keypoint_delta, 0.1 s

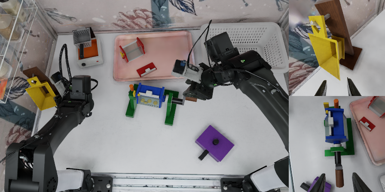R 92 666 316, -56 82 12, 27 4 96, 44. L -404 763 346, -78 47 41, 59 34 74, 32. Camera 905, -8 91 40, 100 8 0

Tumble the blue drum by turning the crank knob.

R536514492495498495494495508 L500500500503501503497498497
